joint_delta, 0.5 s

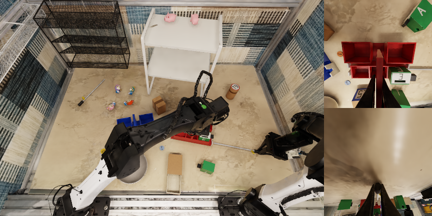R joints -40 104 57 -55 -15 60, 212 -429 17, 0 33 -94, -98 20 7, 13. L joints -60 140 133 -71 -12 -47, 290 -129 89, 26 -6 -96, -20 -98 1, 8. Camera -2 0 744, 52 1 -86, 0 -100 -1

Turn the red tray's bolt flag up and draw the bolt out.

R497496510531499481487 L501500498486502490492
